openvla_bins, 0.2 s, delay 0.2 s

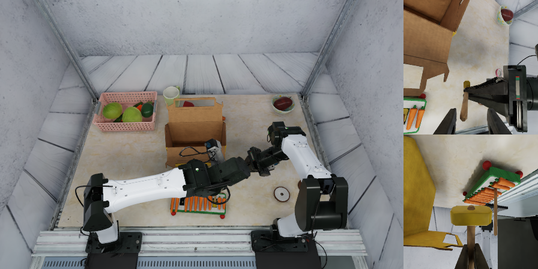R 145 133 847, -74 47 49, 23 85 -47, 7. L 102 112 777, 40 -12 91, 81 -42 -42, 35. Camera 950, -2 -55 -83

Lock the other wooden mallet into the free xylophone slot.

128 128 128 128 128 128 0 129 128 128 128 129 128 86
